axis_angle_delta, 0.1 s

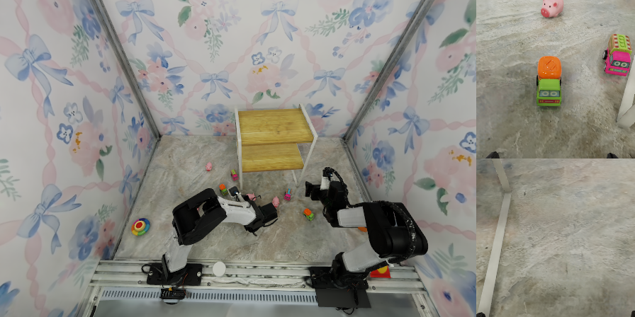R 377 -298 62, 89 4 -45, 3 -100 -3, 93. L 288 94 56, 77 44 -46, 53 -85 7, 67. Camera -127 61 869, 63 2 -78, 2 -100 -1

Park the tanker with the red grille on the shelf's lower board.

right position: 0.0 0.0 0.0
left position: -0.1 0.8 0.8; rotation: 0.98 -0.18 0.03 4.5; gripper: 6.7
